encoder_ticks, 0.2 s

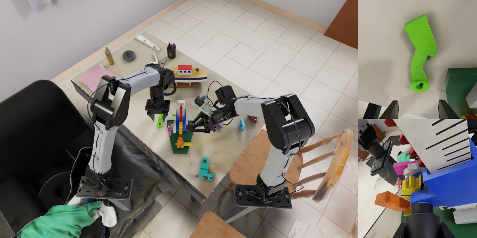R joints 24 105 56 -22 -64 -39, 250 -32 89, -24 87 -42, 89 2 -46, 36. L joints -28 125 97 -76 7 -27, 309 122 45, -26 0 -97, -1 -100 0, 45. Camera -189 0 857, 53 3 -85, 5 -100 -1
2323,3245,2681,1800,1324,1605,36,1730,3468,3155,1188,2129,1742,45

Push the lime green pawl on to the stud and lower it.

2323,3245,2681,1800,1324,1605,0,1721,3468,3127,1217,2125,1733,45
